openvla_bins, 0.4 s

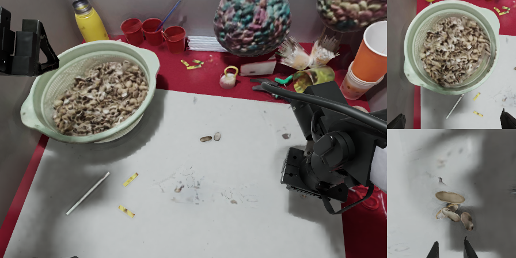R 204 107 507, 6 39 92, 94 28 -18, 23. L -236 -92 352, 8 2 100, 99 7 -8, 92. Camera 551, -4 -48 -88

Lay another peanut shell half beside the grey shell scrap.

137 135 128 129 115 98 65 128 128 128 128 128 128 255
